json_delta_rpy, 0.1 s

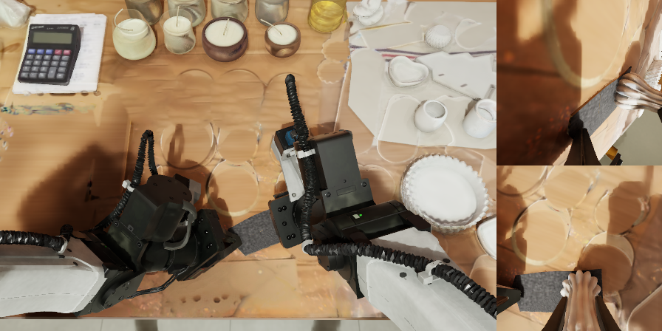R 265 -129 64, 49 20 -85, 37 -93 -1, 26. L 222 -40 12, 28 -68 -68, 26 -63 73, 0. Camera 34 -65 626, 47 0 -88, 0 -100 0

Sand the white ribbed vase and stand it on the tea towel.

{"right": {"position": {"x": -5.8, "y": 12.9, "z": -0.1}, "rotation": {"roll": -0.9, "pitch": -0.4, "yaw": 0.1}, "grip": 0.21}}
